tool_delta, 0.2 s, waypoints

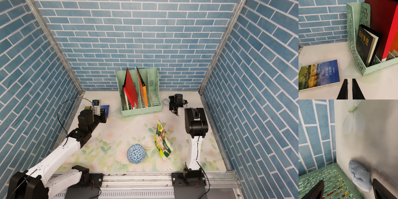R 198 845 697, -15 55 82, 9 84 -54, 74. L -285 673 473, 12 36 93, 99 0 -13, 8. Camera 899, 1 77 64, 100 -2 0

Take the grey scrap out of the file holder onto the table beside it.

R500499493500500500501 L500500500500500500501
